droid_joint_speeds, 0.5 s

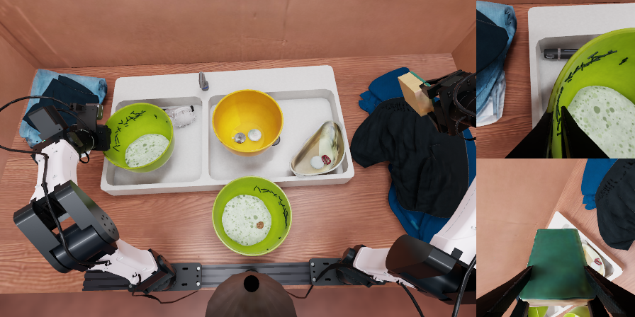R joints -33 86 105 -71 -32 34, 338 -370 369, 72 16 -68, -55 -48 -69, 55. L joints 33 102 72 -28 26 31, 407 425 151, 64 -11 -76, -12 -99 4, 7. Camera 3 19 887, 38 2 -93, -3 -100 -4

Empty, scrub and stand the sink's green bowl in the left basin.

[0.00, 0.00, 0.00, 0.00, 0.00, -0.01, 0.84, 0.00, 0.02, -0.06, 0.09, 0.00, 0.00, 1.00]
